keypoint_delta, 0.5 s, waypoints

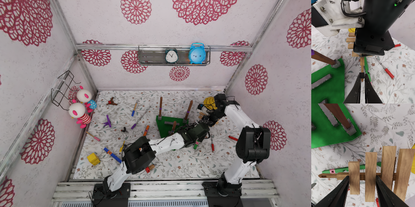R 355 808 481, -21 96 17, 65 1 76, 57. L 289 773 406, 53 60 60, 75 0 -66, 10. Camera 909, 1 79 62, 100 -2 0

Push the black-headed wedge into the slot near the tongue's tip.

R488447487490484539447495465 L456477463485494519498496502
